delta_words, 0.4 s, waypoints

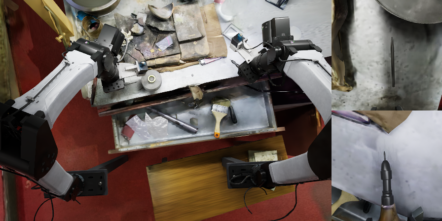R 274 713 229, -12 98 14, 79 1 62, 33. L -164 722 190, 4 100 -1, 24 -2 -97, 18. Camera 753, 0 99 12, 100 0 0

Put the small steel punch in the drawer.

R right 12 up 48 near 22 tipaway 1 cw 9 close 17 L right 30 down 8 away 4 tipaway 3 ccw 3 tipright 7 open 1
